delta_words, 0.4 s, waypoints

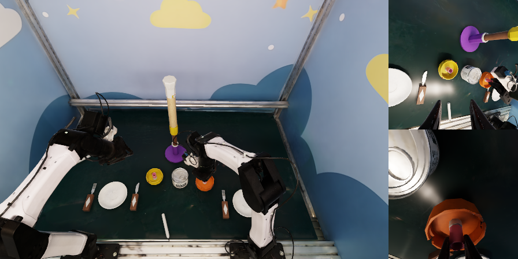R 64 814 404, 4 100 -4, 61 1 79, 17. L -242 658 417, 39 86 34, 85 -47 22, 38. Camera 885, 2 77 64, 100 -2 0

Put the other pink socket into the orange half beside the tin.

R right 2 up 15 away 19 tipaway 2 tipleft 1 close 5 L right 0 tipaway 0 open 1
